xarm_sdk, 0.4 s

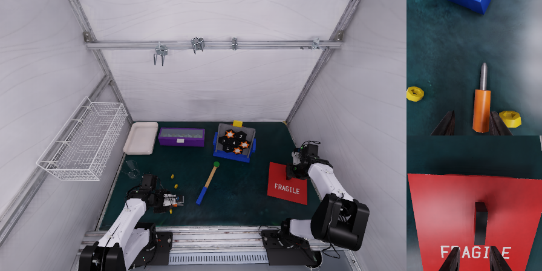R 278 -403 108, 35 -11 -93, -25 -97 2, 31. L 163 224 46, 24 -44 -87, -97 -3 -25, 33. Camera -133 64 887, 66 -1 -75, -2 -100 0
right.set_servo_cartesian([278.4, -402.5, 107.5, 178.6, -21.7, -14.1])
right.set_gripper_position(287)
left.set_servo_cartesian([163.0, 224.0, 45.8, -164.2, -25.7, -95.0])
left.set_gripper_position(303)

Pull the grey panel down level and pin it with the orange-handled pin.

right.set_servo_cartesian([278.7, -403.9, 120.6, 178.1, -25.2, -14.4])
right.set_gripper_position(294)
left.set_servo_cartesian([163.2, 224.2, 46.0, -164.2, -25.7, -94.9])
left.set_gripper_position(300)
